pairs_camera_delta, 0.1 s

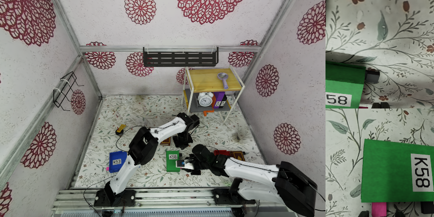R 118 322 809, -62 36 70, -1 -89 46, 30. L 117 236 861, 7 76 65, 97 -20 12, 0. Camera 880, 0 -64 -77

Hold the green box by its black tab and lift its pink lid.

R: position x=+0 y=+0 z=+0 grip=+1 | L: position x=+3 y=+18 z=+13 rotation rx=-4.8 ry=-1.0 rz=-0.5
